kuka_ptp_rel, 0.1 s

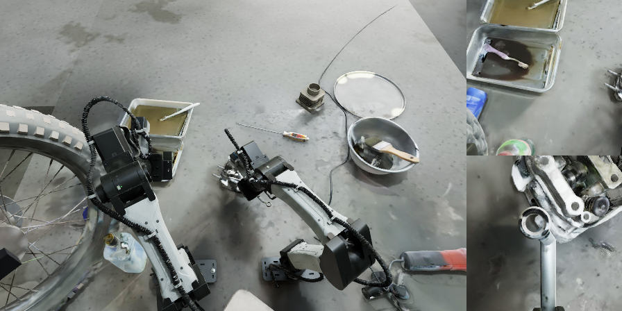R joints 32 69 57 -57 3 -6, 230 -44 156, 34 14 -93, 59 -80 9, 9. L joints 29 60 96 -84 16 23, 203 232 371, 70 5 -71, 1 -100 -7, 94. Camera -190 20 968, 56 -1 -83, -3 -100 -1

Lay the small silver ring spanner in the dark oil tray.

R: PTP_REL {A1 0.99, A2 2.48, A3 1.58, A4 1.33, A5 -0.75, A6 -2.09}
R: GRIP(0.0)
